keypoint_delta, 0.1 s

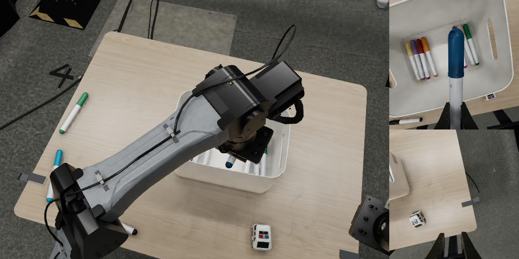R 296 573 119, 17 93 33, 89 -1 -46, 22. L 86 603 274, 12 97 20, 88 -1 -48, 13. Camera 807, 0 89 46, 100 0 0

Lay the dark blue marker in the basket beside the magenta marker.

R500500500504500498496500502 L505498522486494530506495507
